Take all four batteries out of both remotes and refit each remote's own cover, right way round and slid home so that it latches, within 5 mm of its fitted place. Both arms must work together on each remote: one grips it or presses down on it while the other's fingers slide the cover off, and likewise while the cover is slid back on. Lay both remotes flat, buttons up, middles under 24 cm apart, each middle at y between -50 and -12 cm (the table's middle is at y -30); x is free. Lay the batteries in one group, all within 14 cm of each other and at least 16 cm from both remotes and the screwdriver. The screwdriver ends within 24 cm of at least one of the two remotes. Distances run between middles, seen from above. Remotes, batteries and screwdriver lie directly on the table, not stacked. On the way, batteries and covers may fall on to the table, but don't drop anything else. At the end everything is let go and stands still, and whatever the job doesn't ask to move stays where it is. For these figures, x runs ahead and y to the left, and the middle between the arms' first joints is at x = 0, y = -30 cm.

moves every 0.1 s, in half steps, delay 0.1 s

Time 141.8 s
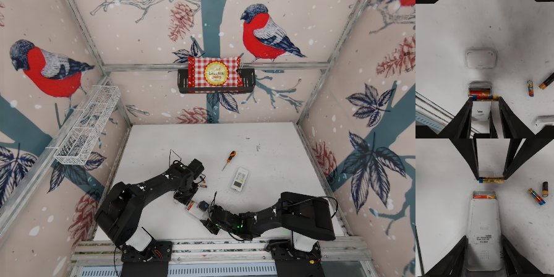C550 R497718319435565541553499585055 L479708335501600501550499586043

L524498584496506502490
L524498584497506500490
L524496578
L514496551
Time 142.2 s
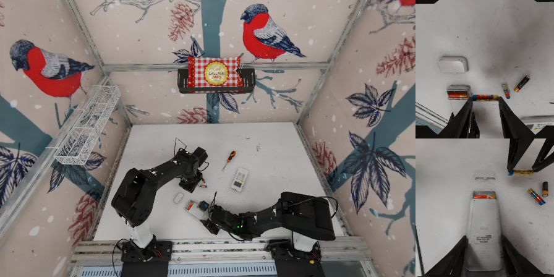C550 R497718319435565541553499585055 L483707349500600500551500586043

L509510537
L505520529
L506526535
L506520532
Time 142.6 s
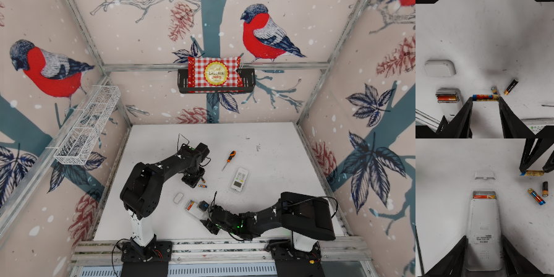C550 R497718319435565541553499585055 L485709353499600499552502585043

L508516529
L509514524505502496490
L507518523505502496490
L506522519
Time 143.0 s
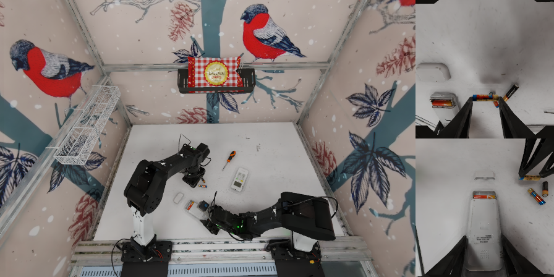C550 R497718319435565541553499585055 L485712355499600498552502585043

L504518515
L500522513
L500524510
L498526509
